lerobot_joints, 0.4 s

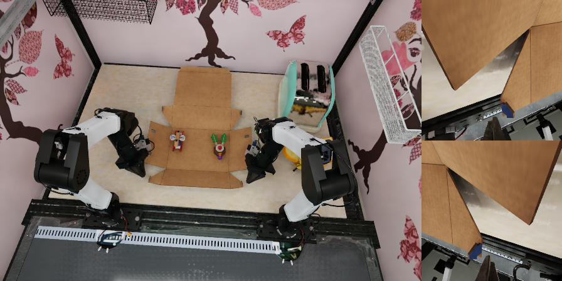R joints 18 91 53 -71 -30 9, 147 -168 68, -43 39 -82, -2 -91 -42, 0. L joints -6 89 51 -75 25 2, 146 216 69, -41 -37 -84, 1 -92 40, 0. Camera -184 -35 915, 50 1 -87, 6 -100 2
{"right_j1.pos": 18.0, "right_j2.pos": 91.4, "right_j3.pos": 53.0, "right_j4.pos": -70.8, "right_j5.pos": -30.2, "right_j6.pos": 8.8, "right_grip.pos": 0, "left_j1.pos": -6.4, "left_j2.pos": 89.0, "left_j3.pos": 51.1, "left_j4.pos": -75.3, "left_j5.pos": 24.6, "left_j6.pos": 2.0, "left_grip.pos": 0}

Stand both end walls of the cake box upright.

{"right_j1.pos": 16.6, "right_j2.pos": 89.5, "right_j3.pos": 52.7, "right_j4.pos": -72.9, "right_j5.pos": -28.4, "right_j6.pos": 6.6, "right_grip.pos": 0, "left_j1.pos": -4.7, "left_j2.pos": 88.9, "left_j3.pos": 51.7, "left_j4.pos": -77.5, "left_j5.pos": 24.1, "left_j6.pos": 4.5, "left_grip.pos": 0}
